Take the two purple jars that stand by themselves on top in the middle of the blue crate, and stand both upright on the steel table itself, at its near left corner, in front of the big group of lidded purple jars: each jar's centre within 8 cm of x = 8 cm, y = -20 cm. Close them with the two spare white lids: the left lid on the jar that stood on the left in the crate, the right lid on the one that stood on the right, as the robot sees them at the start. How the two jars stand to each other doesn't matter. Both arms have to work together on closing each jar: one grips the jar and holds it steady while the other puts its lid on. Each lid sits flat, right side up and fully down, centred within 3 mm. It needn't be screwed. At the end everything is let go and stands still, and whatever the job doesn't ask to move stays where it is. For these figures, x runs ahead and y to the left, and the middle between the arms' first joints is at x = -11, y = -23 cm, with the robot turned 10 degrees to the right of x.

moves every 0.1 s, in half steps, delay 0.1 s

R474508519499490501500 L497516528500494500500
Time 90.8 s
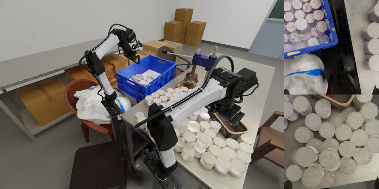C538 R585604348542585532561500421092 L483610489543586527555499417092

R451516539497480503500 L493532556500490500500
R417524564496468504500 L489554595499484501500
R396524576497462503500 L485570614497482503500
R386526580496460501500 L487578624496482501500
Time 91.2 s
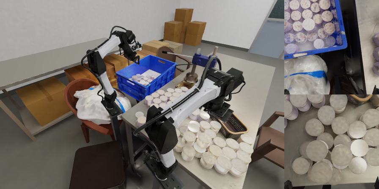C538 R578608354535587535569502428092 L481614497541586531561500421092

R386528580494462503500 L485580626496482501500
R390530582493462501500 L485578626497482500500
R394530583494464500500 L484580624496480499500
R395532585494464500500 L484580624494480500500
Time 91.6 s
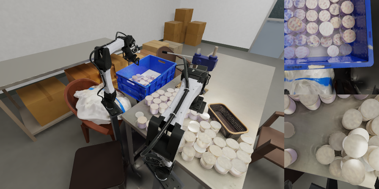C538 R553614371518590540589502455092 L478629521534587536572500431092

R395536587493466501500 L482580626494480500500
R394542589490464501500 L484572633499478499500
R394542589492464500500 L485556643504476496500
R394538589492462500500 L485552643506472497500
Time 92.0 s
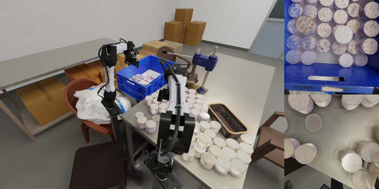C538 R533621386506592539598503480092 L475646541529589535579498439092

R391532592493460498500 L482558643506472497500
R390524599497458497500 L482574634504472499500
R388520603500456497500 L481586627503474497500
R394538597499458499500 L486602603503478497500
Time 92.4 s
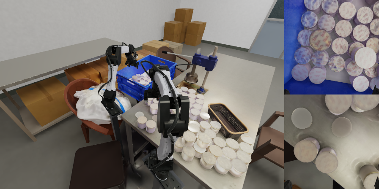C538 R514630400497595531600503503092 L473660562524589538586499449092

R395554593500456500500 L487610587504480499500
R414582572500462500500 L491604559504486499500
R428596558501468501500 L494594545504490499500
R454602530500478500500 L494574528503492497500
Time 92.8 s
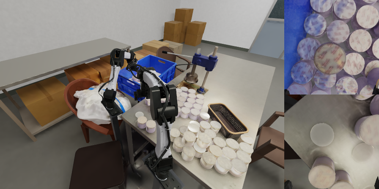C538 R499641414491595529597502523092 L473680574521589541589499455092

R473608509494484500500 L490572513499494499500
R483592497494490500500 L487556504496494499500
R487574496497492500500 L487536501494494500500
R489544497497494500500 L489518505497494500500
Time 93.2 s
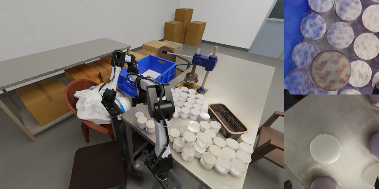C538 R496657417490595528596502529092 L473688575521588542590499456092

R489524497497494500500 L490510507
R487510501 L490510507
R487508501 L490510507
R487506501 L491510506
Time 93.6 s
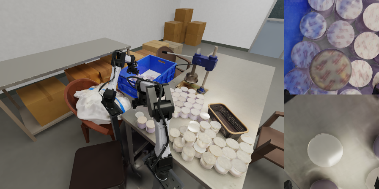C538 R496661416490596527596502529092 L473689575521588541590499456092

R487508501 L491510506
R489508503 L491510506
R489506503 L491510506
R490506501 L491510506
R489506503 L491510506
R489508503 L493506507
R489506503 L497500506
R489506503 L500494506
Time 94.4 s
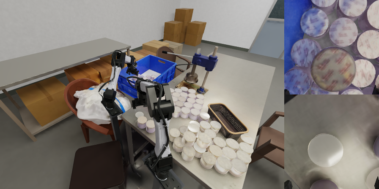C538 R496661416490596527596502529092 L472691575521589540591498458092

R489506503 L501494507
R490508501 L501494507
R489506503 L501494507
R490506501 L501494507
R490506501 L501494507
R490506501 L501494507
R492506500 L501494507
R493506501 L501494507
R493506501 L500492506
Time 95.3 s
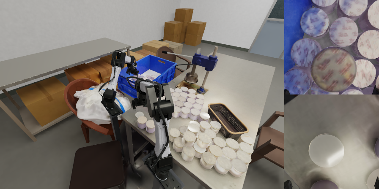C538 R495661416490596527595502530092 L472691575520589540591498458092

R493506501 L500494506
R493506501 L500496503
R493506501 L500496503
R494504500 L500496503
R494502500
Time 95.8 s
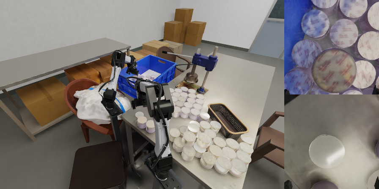C538 R495661416490596527595502530092 L472690576521589541591498458092

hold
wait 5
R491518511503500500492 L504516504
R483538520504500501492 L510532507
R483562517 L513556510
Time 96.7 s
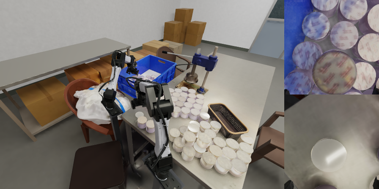C538 R494662418489595528595502531088 L472690576521588542591498458092

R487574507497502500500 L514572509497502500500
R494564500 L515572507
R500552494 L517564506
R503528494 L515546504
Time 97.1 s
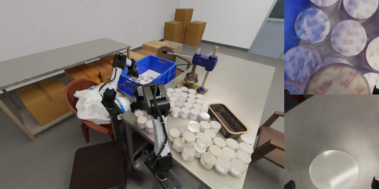C538 R491673421488595530594502533085 L473700579521588542591498458092

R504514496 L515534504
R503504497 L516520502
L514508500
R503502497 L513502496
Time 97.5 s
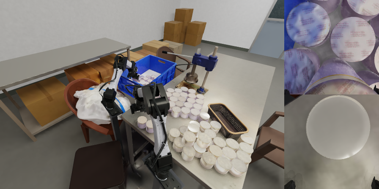C538 R491676420488595529594502533085 L473707580521589542591498458092

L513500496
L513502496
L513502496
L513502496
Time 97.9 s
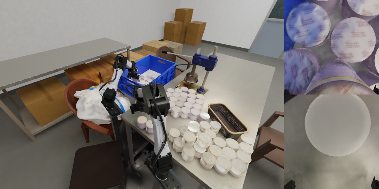C538 R491676420488595529595502532085 L473707581521588542591498459092

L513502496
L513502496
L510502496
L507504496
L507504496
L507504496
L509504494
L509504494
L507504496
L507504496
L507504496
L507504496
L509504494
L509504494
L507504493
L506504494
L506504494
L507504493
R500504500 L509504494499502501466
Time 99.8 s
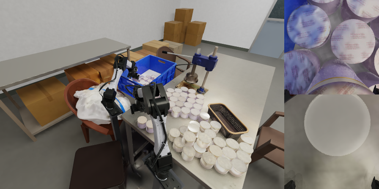C538 R491676420488595529595502531085 L473707581521588542591498459092

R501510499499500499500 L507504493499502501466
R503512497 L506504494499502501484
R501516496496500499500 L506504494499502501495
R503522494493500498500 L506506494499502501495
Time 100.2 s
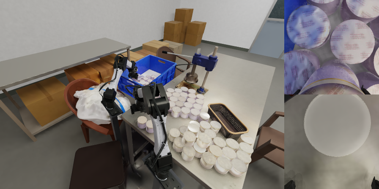C538 R491677420488595529595502531085 L474707581521588542591498458063

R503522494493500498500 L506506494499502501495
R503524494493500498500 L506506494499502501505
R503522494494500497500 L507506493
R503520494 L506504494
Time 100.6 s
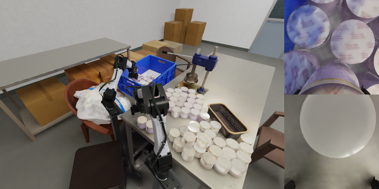C538 R491679419489596527595502531084 L474707581521588542591498458063

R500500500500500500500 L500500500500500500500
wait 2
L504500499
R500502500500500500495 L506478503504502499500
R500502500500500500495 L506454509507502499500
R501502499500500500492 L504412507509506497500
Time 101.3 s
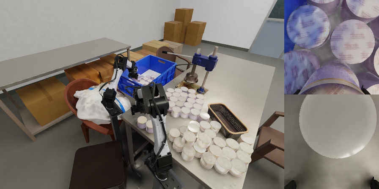C538 R491679419489596527595502531082 L474707581521588542591498458063

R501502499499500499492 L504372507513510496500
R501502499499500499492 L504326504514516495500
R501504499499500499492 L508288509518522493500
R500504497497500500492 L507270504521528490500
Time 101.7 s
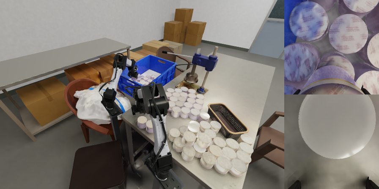C538 R491679419489596527595502531069 L473700578521590538590498456064

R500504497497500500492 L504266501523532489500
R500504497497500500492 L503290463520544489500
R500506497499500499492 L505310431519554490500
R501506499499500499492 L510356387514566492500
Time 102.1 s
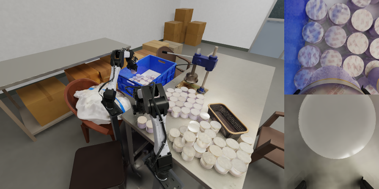C538 R491679419489596527595502531057 L473673575528588537583497444064

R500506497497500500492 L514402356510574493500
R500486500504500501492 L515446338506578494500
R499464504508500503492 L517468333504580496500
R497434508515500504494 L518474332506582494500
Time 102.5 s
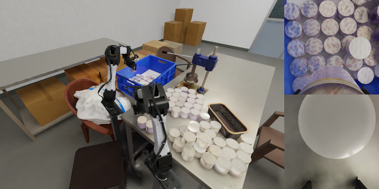C538 R491679419489596527595502531045 L474661555540588527561497421064

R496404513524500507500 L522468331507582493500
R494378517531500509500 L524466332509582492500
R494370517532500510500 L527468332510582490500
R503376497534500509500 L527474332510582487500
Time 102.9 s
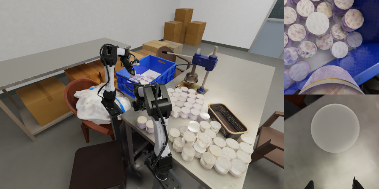C538 R491668421486592537595501531041 L475661531546589508529494404064

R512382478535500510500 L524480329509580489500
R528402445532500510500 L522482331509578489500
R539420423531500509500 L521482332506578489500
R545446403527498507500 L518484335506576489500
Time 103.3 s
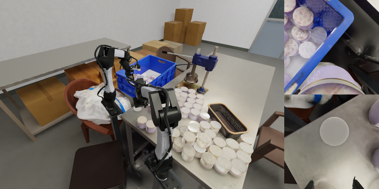C538 R492652415482583552595501532041 L478660506546589491491494401064

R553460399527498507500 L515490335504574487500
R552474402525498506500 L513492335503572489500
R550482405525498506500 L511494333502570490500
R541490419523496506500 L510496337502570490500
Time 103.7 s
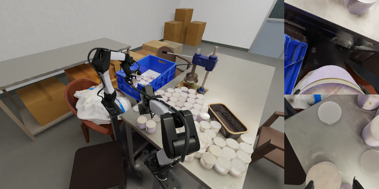C538 R501648396480575563595500531041 L482660482539589475455495411064

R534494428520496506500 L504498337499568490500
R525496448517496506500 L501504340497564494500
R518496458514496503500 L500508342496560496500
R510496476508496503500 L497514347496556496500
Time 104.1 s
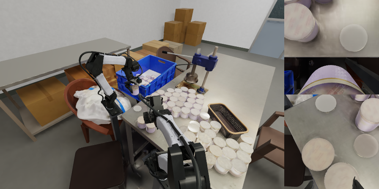C538 R507648385478569569595500530041 L485659460530589465427498431064

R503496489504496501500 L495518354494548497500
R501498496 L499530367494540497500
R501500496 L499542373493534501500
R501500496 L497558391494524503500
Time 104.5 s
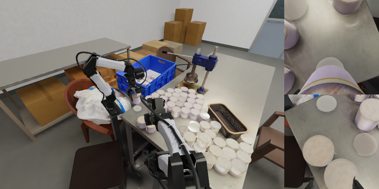C538 R508647383477566571595500532041 L489662436520588458408502462064

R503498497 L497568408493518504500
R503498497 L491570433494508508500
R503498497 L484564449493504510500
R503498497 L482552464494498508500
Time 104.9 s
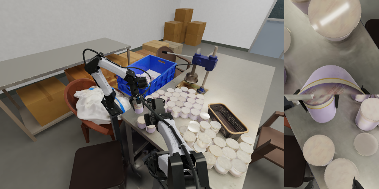C538 R508648382476566571595500532041 L495672419516588455403506477064

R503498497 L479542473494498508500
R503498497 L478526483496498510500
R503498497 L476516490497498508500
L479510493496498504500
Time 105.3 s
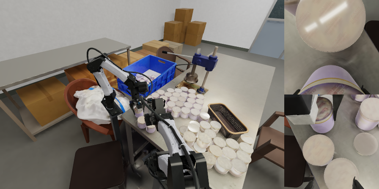C538 R508648382476566571595500532041 L495677415515588454403505477064

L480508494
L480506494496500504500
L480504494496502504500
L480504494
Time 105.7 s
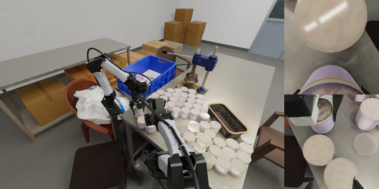C538 R508647382476566571595500532041 L495678415515588455403504476064

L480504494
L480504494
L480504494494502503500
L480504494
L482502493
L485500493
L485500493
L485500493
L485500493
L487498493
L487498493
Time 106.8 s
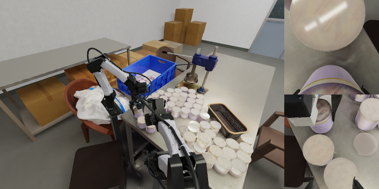C538 R508647382476566571595500532041 L494679415514588455403503476064

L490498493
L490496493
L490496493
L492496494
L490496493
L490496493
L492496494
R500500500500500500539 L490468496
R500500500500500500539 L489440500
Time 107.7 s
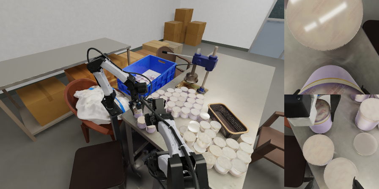C538 R508647382476566571595500532041 L493679415514588455403503476064

R500500500500500500519 L498394518496496496500
L519358537495488486500
L524378580495470483500
L519416612496458484500
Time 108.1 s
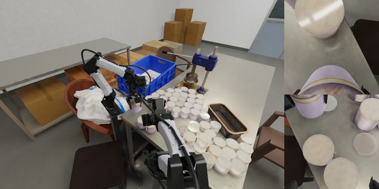C538 R508647382476566571595500532079 L489665421511589456405497468064

L508456632499450490500
L505470637500450492500
R493502518497500500500 L505472643500448489500
R484504538493502498500 L505474649500446492500
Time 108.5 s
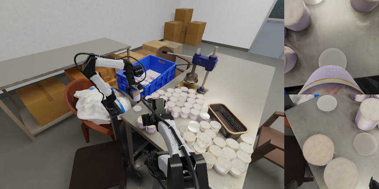C538 R508647382476566571595500532079 L488659445527589463422497437064

R471504567489504497500 L502478651499446493500
R463494591487506496500 L502478651499446493500
R460482608492510494500 L501480636500450494500
R460482611492512494500 L504480622500454494500
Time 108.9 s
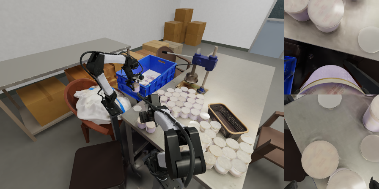C538 R504652391476574562594502533079 L486658470538589474449496414064

R459484615492512494500 L505480601500462494500
R459488612489512494500 L504482585500466494500
R457494611487512493500 L505484551500478494500
R454494611489512494500 L505486528501488496500
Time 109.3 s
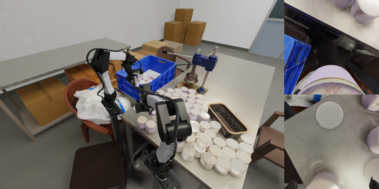C538 R497653408481581555595502530079 L485657486542589482467496406064

R454496608492510494500 L505486514501494496500
R457500603492510494500 L507486513501496496500
R463514583493508496500 L507486513501496496500
R469528569496508496500 L507486513503496494500
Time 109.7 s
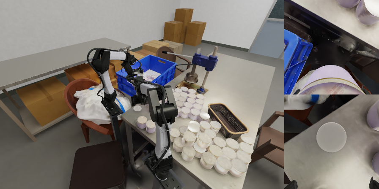C538 R492654422484586548596502527079 L484657487543589482470496405064

R478534544499506496500 L505486511503496494500
R483534528501504496500 L505486511503498494500
R486518520504504499500 L504486510
R487508515 L504486510
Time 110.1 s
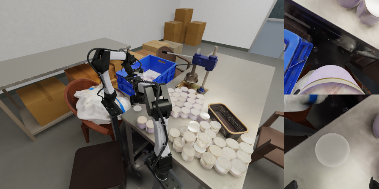C538 R489660429486588545597503525079 L485657487543589482470495405064

R490508510 L504486510
R490510510 L504486510
R490510510 L504486510
R490510510 L506486509
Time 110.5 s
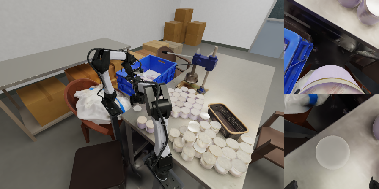C538 R489660429486588546597503524079 L484657487543589483471496404064

R490510510 L507490504
R490510510 L504492501
R490506507 L504494501
R493498507 L504494501
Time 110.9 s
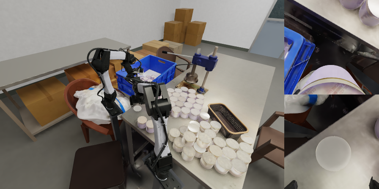C538 R488662430487588545597503524079 L485656488544588484471497404064

R497492508 L504494501
R498490510 L503496500
R498490510 L503496500
R498490510 L503496500
R498490510 L503496500
R498490510
R498492507
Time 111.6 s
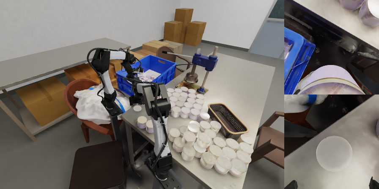C538 R488662430487588545597502524079 L485656488544588484471497404064

R499494504 L503496500
L503496500
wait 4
R497514517503500500505
R494532534503500500505
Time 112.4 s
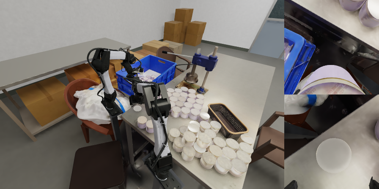C538 R488661431487587547597502523081 L485656488545588484471497404064

R495558535503500500500
R500576525
R504572507
R509568492493500496500
